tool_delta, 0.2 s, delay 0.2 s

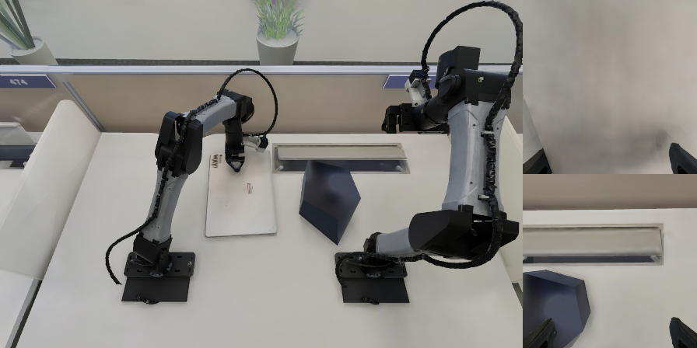R 363 526 458, 0 89 45, 100 0 -1, 93. L -91 807 546, 2 97 -22, 7 -23 -97, 93. Camera 831, 0 86 52, 100 0 0

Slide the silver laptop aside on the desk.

R500500500 L496537505492498499500
